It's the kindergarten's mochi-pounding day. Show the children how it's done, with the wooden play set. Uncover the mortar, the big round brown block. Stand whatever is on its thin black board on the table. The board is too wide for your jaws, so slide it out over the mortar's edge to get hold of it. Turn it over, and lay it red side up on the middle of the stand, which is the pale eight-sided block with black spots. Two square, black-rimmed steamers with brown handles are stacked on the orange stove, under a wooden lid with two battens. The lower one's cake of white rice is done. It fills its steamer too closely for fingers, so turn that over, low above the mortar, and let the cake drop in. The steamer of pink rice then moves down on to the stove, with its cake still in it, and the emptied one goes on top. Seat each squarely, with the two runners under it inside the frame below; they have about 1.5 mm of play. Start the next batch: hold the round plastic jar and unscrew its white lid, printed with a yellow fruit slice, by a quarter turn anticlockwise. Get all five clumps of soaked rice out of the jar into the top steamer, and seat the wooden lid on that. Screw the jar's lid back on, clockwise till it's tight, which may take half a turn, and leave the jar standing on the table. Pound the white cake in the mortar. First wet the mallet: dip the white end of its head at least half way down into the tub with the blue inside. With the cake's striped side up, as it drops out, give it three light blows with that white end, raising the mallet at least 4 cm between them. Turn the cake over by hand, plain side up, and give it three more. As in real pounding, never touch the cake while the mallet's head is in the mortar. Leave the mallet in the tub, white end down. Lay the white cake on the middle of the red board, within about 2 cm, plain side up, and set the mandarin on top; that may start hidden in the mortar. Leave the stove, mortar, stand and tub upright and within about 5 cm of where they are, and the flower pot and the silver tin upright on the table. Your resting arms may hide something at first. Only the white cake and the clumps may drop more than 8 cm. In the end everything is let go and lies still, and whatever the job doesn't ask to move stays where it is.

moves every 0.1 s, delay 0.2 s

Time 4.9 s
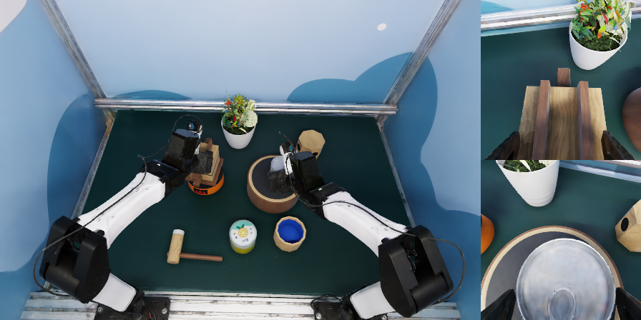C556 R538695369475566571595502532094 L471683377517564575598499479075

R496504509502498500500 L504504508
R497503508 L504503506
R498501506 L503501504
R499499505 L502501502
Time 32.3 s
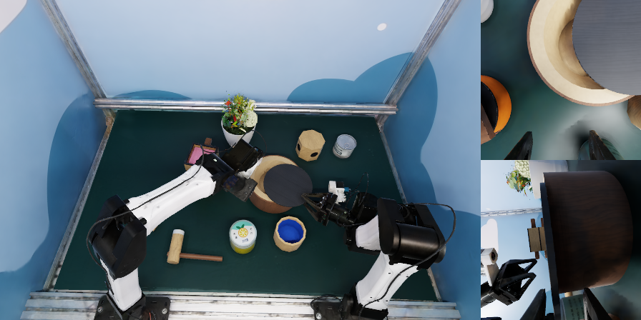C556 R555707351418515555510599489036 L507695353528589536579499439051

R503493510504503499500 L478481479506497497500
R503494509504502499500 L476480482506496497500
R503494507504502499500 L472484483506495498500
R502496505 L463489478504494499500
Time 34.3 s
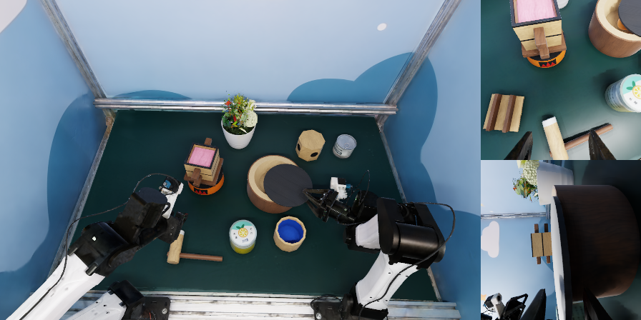C556 R556706353420513558511599493036 L460676323528573563592500460051

L500509537506489499500
L510505545507491498500
L515500548509493496500
L515497548511494495500
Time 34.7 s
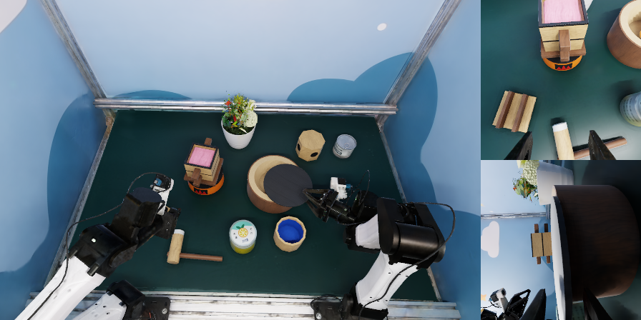C556 R556706353420513558511599493036 L456679328520572567595501470051

L514494544512495494500
L512491540512495494500
L510492534510496495500
L507491528509496496500
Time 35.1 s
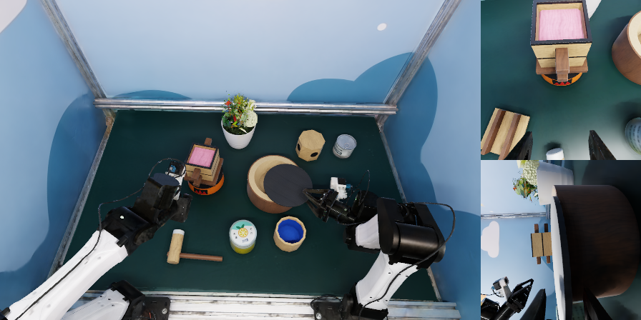C556 R556706353420513558511599493036 L462684340519571568596501473051

L504490524509496496500
L503489521509496496500
L501489519508496497500
L501491518507497498500
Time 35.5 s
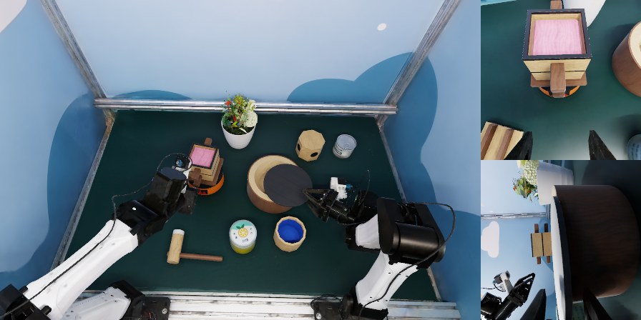C556 R556706353420513558511599493036 L465686347519569570597500474051

L500492517507497498500
L500492517507497498500
L500491516507497498500
L499491514506497498500
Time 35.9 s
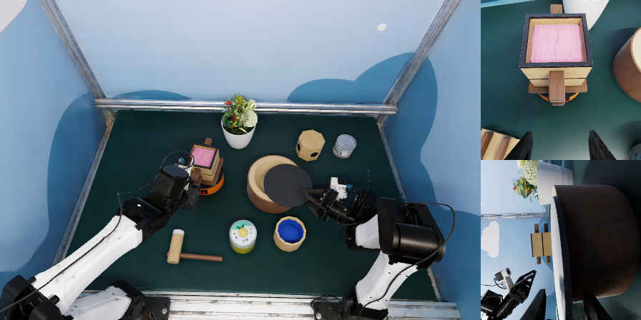C556 R556706353420513558511599493036 L466687350519568571597499475051

L498490511506497498500
L498488509506497498500
L498487508506498498500
L498488508506498499500
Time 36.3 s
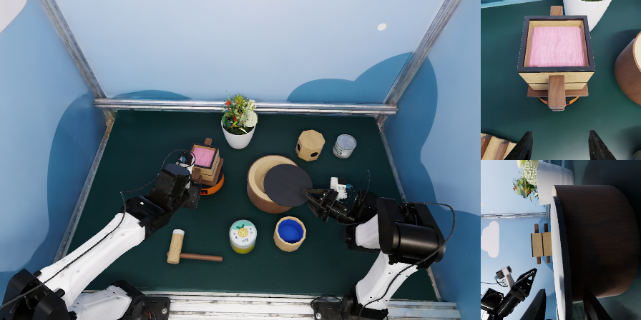C556 R556706353420513558511599493036 L467688351519568571597499475051

L498488508506498499500
L498489507505498499500
L498491505504498499500
L499493503503499499500
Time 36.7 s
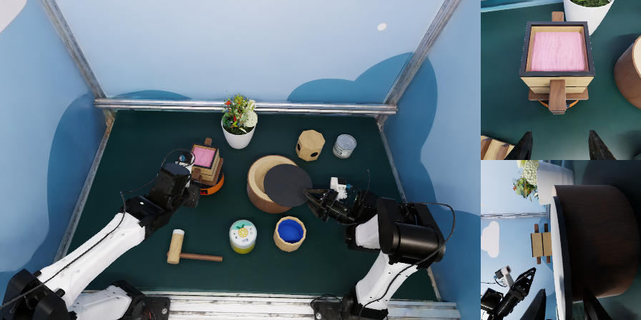C556 R556706353420513558511599493036 L466687352519566573597499476051

L500495501
L500496500
L500497499
hold
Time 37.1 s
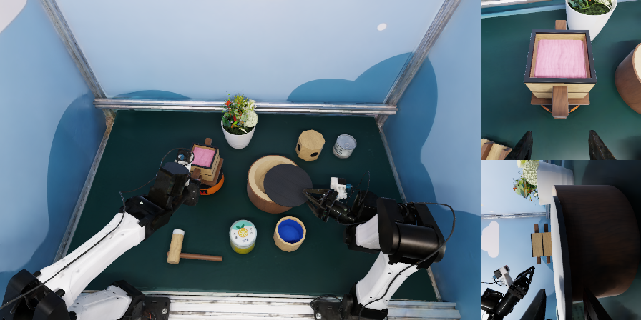C556 R556706353420513558511599493036 L466686354518564575597499477051

hold
hold
hold
hold
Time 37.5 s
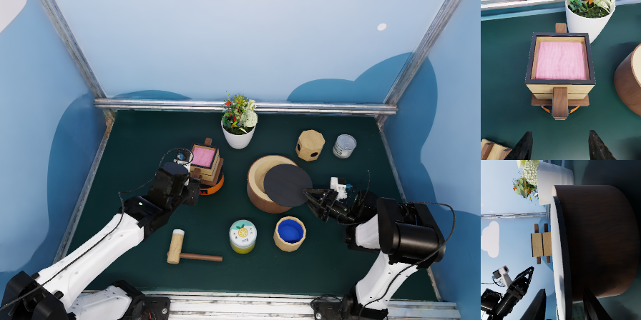C556 R556706353420513558511599493036 L466685353518563575597499477051

R500500500499500500465 L501506506
R500500500499500500465 L502511512
R500500500500500500487 L505516524
R500503500499500500495 L509521533500501500500
R500504499499500499495 L510523530
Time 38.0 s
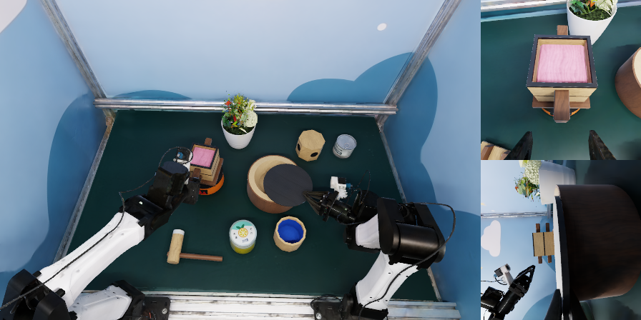C556 R556705354419512557510599493006 L466686355518563576598499478051

R500505499 L510522524501503499500
R500499499 L509512515501503499500
R500491498497501499496 L507507508501503499500
R500483498 L506505503500503499500
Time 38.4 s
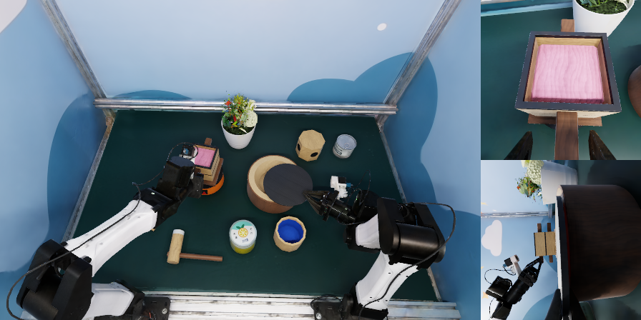C556 R556704354419512557510599494005 L467693363516564575598500480051

R501479499 L505504502499503499500
R501479500 L504506501499503500500
R501478502 L504507500498503500500
R502477505503501499497 L504506500
